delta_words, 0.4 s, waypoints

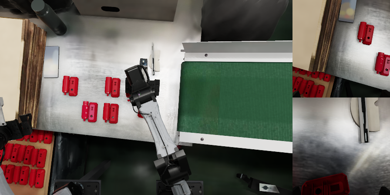R -27 988 185, 0 93 38, 100 3 -7, 94. L -460 790 24, -9 87 49, 99 1 17, 94. Camera 1083, -1 99 12, 100 1 0

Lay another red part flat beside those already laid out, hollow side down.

R right 8 up 20 near 137 tipnear 2 cw 8 tipright 1 open 1 L right 0 tipaway 0 open 1
